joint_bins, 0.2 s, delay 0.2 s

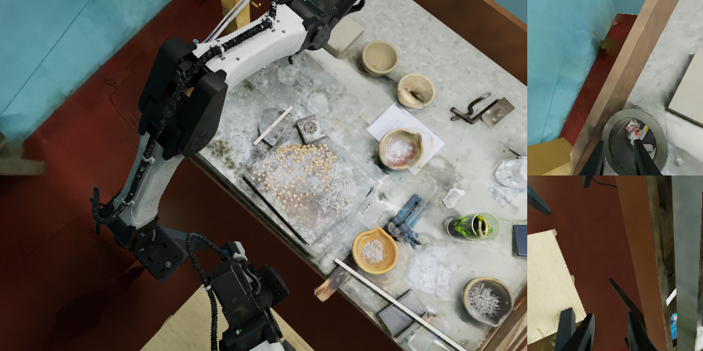R joints 72 82 30 -25 18 -9, 121 -23 -7, 37 11 -92, 92 -20 34, 31. L joints -1 133 114 -41 -36 -14, 557 316 96, 41 58 -70, 47 -80 -38, 26. Camera 145 21 740, 17 14 -97, 69 -72 2

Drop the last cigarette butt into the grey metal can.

128 128 128 128 128 128 84 120 122 129 112 128 124 123
